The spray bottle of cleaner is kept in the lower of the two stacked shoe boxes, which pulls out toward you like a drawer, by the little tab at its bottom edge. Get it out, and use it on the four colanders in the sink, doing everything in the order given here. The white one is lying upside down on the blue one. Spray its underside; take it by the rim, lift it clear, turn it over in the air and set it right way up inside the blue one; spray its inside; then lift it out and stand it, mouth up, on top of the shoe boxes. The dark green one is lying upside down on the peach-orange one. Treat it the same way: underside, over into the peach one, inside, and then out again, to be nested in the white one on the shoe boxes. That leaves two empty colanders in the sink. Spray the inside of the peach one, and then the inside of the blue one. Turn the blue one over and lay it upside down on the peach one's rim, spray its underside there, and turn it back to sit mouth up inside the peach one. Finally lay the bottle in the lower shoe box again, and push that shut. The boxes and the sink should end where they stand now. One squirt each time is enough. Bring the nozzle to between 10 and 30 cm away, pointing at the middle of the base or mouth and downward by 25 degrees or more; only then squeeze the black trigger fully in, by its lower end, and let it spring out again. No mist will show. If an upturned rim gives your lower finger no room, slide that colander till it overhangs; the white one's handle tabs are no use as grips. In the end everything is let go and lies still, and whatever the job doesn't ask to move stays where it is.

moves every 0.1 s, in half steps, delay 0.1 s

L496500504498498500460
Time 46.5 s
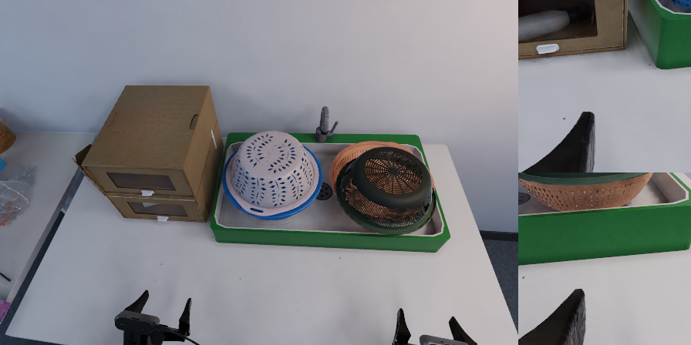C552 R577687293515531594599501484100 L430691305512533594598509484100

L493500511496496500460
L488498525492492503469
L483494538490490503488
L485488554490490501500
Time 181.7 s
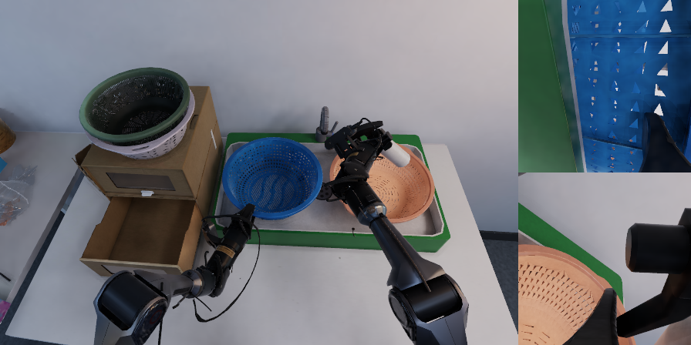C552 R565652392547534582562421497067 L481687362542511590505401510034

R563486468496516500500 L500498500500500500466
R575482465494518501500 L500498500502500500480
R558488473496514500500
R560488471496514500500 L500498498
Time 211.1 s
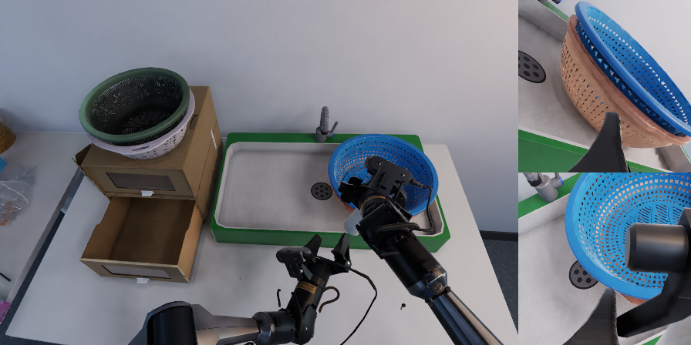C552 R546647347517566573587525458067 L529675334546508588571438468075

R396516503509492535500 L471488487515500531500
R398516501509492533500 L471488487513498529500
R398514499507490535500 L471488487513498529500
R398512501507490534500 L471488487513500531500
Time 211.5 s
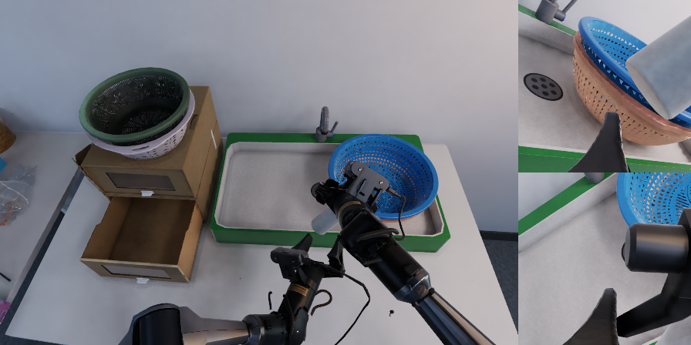C552 R530649347502564577582543462067 L524673332545509589580453464075

R402510501509490531500 L471490487513500531500
R401510499507492534500 L467488485515500535500
R395510497507490535500 L466480483518502539500
R415510498507492528500 L460480482520502542500
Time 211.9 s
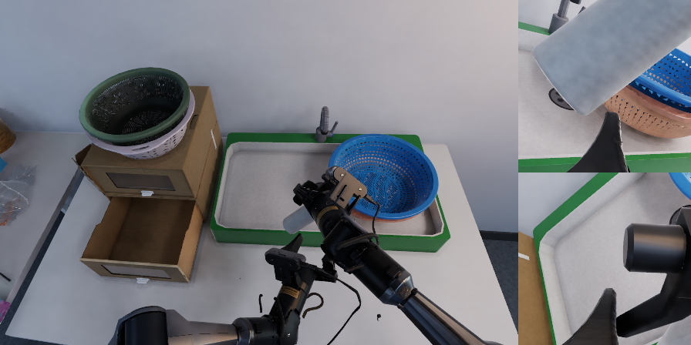C552 R516650348489560579574558466067 L519671330544510589587472460075

R440506499506492520500 L456484484520500544500
R464504499503496512500 L455488486520500544500
R480502498503496506500 L455488486518500545500
R486502497 L455486488518500545500
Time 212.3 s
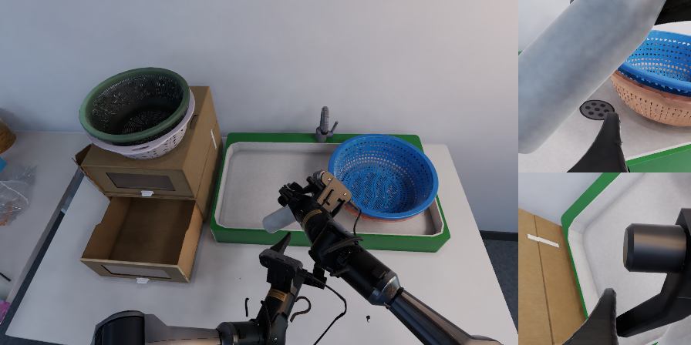C552 R510651348483558580569564468067 L511668328542511590591499458075

R488500497 L455486490518500545500
R490502497 L453488492518500545500
R490502497 L453490492518500545500
R492502497 L453490494518500545500
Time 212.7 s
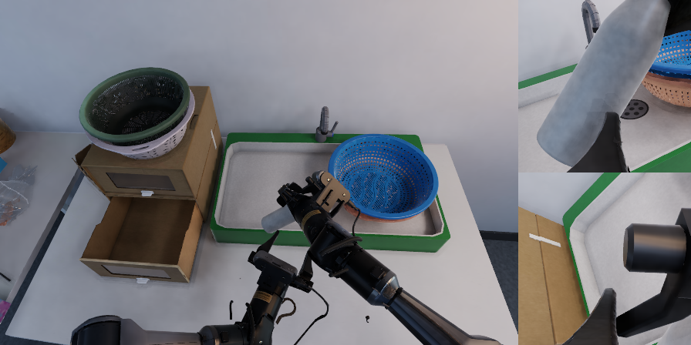C552 R509651348482557580570565469067 L504665327540511591587526458075

R494500497 L454490498518498545500
L466494499513498531500
L468496501510498527500
L468496503508498523500
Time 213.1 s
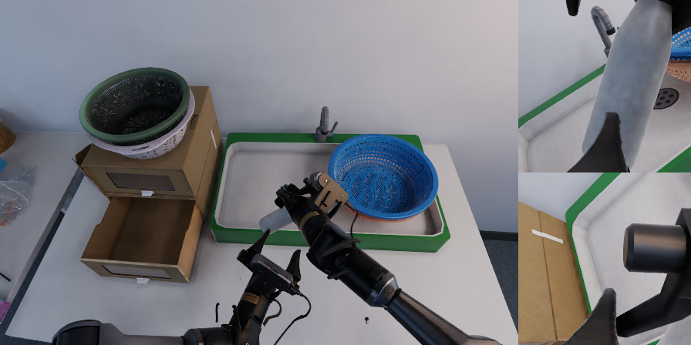C552 R508651348481557580570565470067 L499663326539511591579548461075

L468494503508498523500
L476498502506498518500
L480500500505498516500
L482502500503500514500
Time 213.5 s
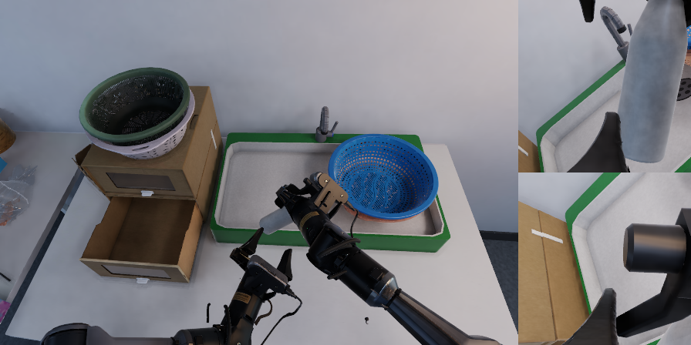C552 R508651348481557580570565470067 L494662327538510592573558464075

L480500502505498516500
L482500502503498512500
L486502501503500512500
L486502501503498510500
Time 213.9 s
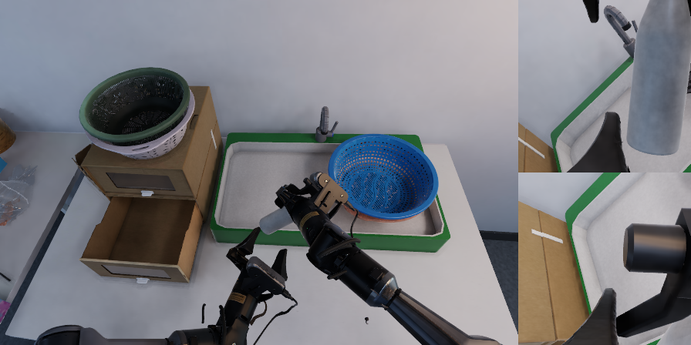C552 R508651348481557580570565470067 L492661327537510593568565466075

L490504501501500506500
L494502501
L496502500
hold
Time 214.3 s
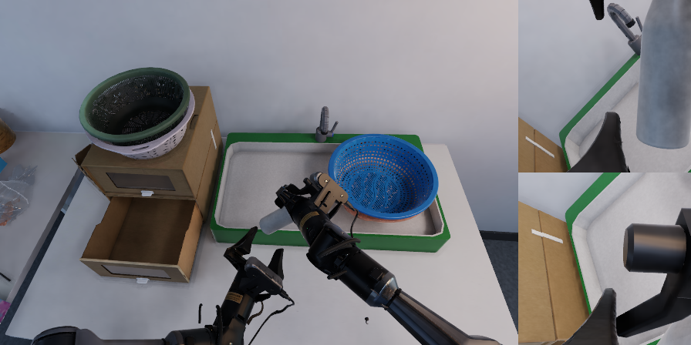C552 R508651348481557580570565470067 L491661327536509593566567467075

L500506498
L500506498
L500504500
L502502500
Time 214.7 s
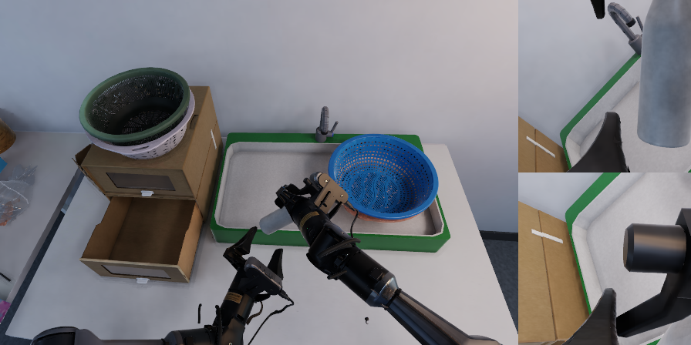C552 R508651348481557580570565470067 L490661327536510593566568467075

hold
hold
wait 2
L505506514498498498500
L510512527
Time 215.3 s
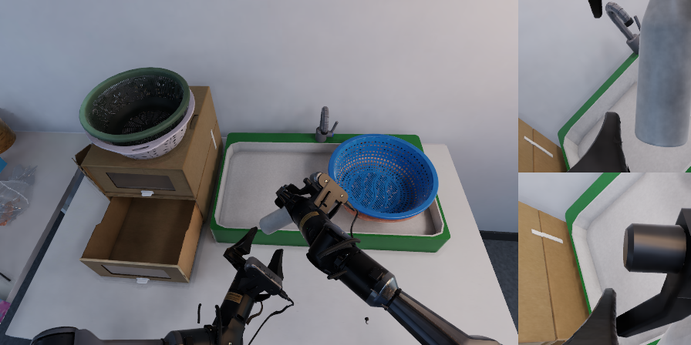C552 R508651348481557580570565470067 L490662328536511593567567467075

L520516546496500498500
L529516552
L531512549
L528508542
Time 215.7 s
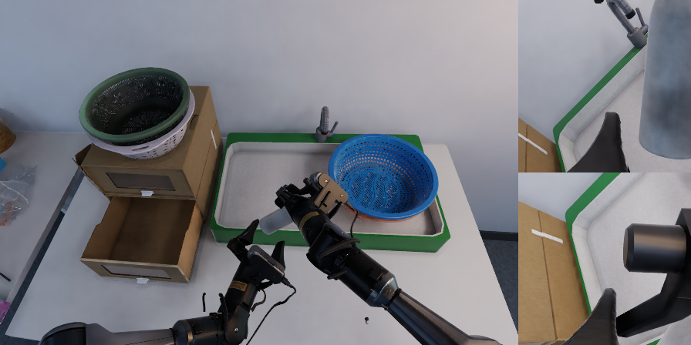C552 R508651348481557580570565470067 L492664335535513593567565466075

L525504536
L521502530
L518502524
L516502521
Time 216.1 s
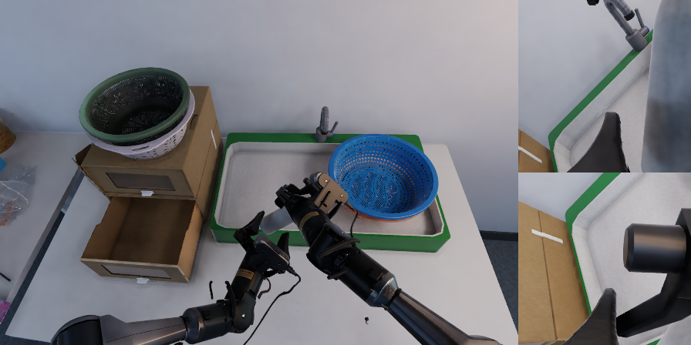C552 R508651348481557580570565470067 L495665340535513593567565465075

L513500515
L513500515
L514500517
L514502519
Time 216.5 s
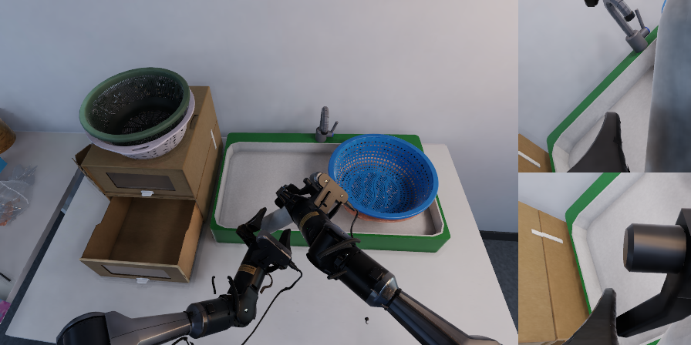C552 R508651348481557580570565470067 L496666342536513593567565465075

L511500513
L509500507
L508500503
L508500503
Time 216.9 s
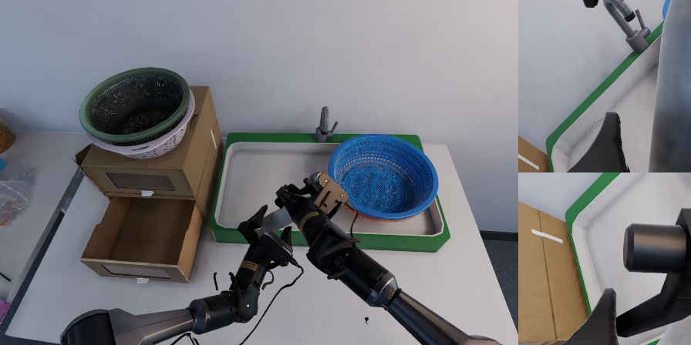C552 R508651348481557580570565470067 L496666344536513592567565465075

L506500503
L506498503500500500460
L506498501500500500460
L504500502500500500472
L500502500500500502492
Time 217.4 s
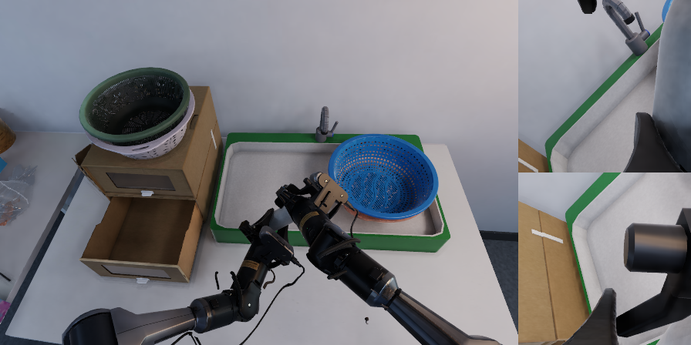C552 R508651348481557580570565470067 L497666344536513592567565465041

L500502500500500502494
L500502500500500502494
L500502500500500502494
L500502500500500502504
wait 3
R500500500500500498533
R500500500500500498533
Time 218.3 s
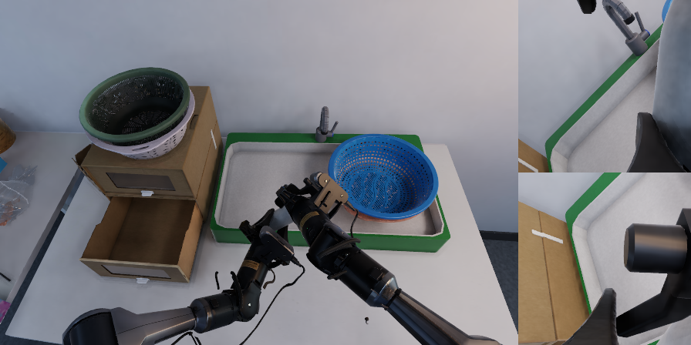C552 R508651348481557580570565470079 L497666344536513592566566465041

R500500500500500500521
L496494500
L496494500
L498494500
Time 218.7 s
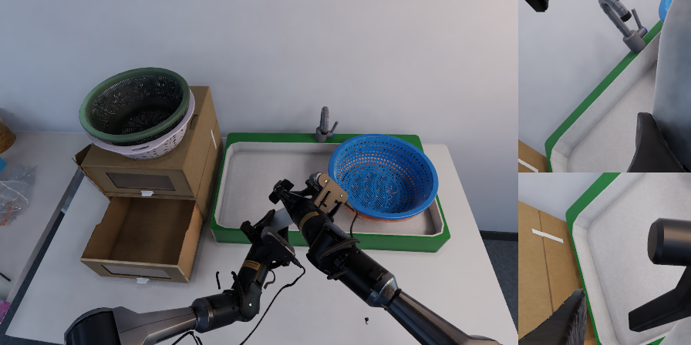C552 R508651347481557580570565470099 L498667344536514592566567464041

L498494500
L498494500
L498494500
R505492490 L500494500
R508484477 L500496500
